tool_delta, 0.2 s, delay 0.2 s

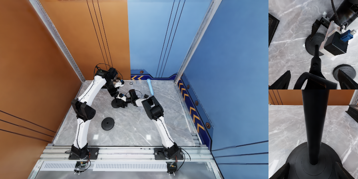R -161 767 479, -95 31 2, 1 -1 100, 79. L -183 614 482, 7 99 15, 55 9 -83, 85. Camera 796, 0 77 64, 100 0 0

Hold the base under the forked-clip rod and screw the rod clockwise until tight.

R486498503500497503501 L501498499499500382501
